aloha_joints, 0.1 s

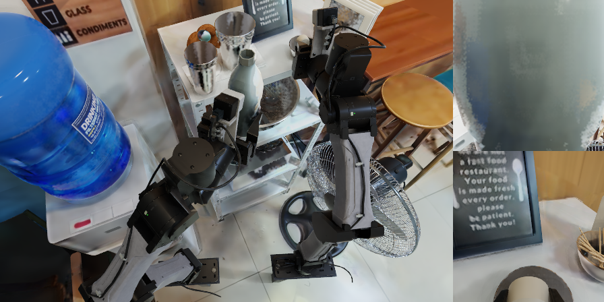R joints 4 96 135 -47 -4 -2, 439 -157 46, 98 13 -14, 13 -99 1, 29. L joints -50 65 106 -42 -19 -1, 232 7 55, 86 -51 -2, -51 -86 0, 61. Camera -83 47 458, 50 0 -87, -5 -100 -2
[-0.869, 1.134, 1.850, -0.728, -0.325, -0.022, 0.66, 0.064, 1.667, 2.364, -0.828, -0.065, -0.027, 0.32]

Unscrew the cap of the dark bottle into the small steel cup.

[-0.869, 1.134, 1.850, -0.728, -0.325, -0.022, 0.23, 0.060, 1.643, 2.350, -0.835, -0.069, -0.027, 0.00]
